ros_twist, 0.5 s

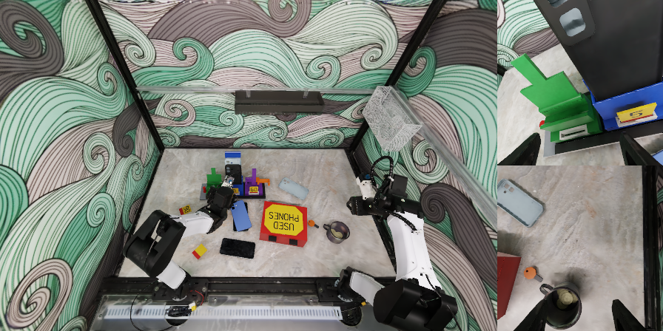R 266 -366 191, 52 3 -85, 6 -100 0, 60. L 383 180 103, 88 9 -47, -12 -91 -40, 76. Camera -120 60 894, 64 0 -77, 0 -100 1

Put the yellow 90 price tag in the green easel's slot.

right_twist: {linear: {x: 0.000, y: 0.000, z: 0.000}, angular: {x: 0.00, y: 0.00, z: 0.00}}
right_gripper: {position: 0.060}
left_twist: {linear: {x: -0.064, y: 0.117, z: -0.036}, angular: {x: 0.53, y: 0.93, z: -0.29}}
left_gripper: {position: 0.065}
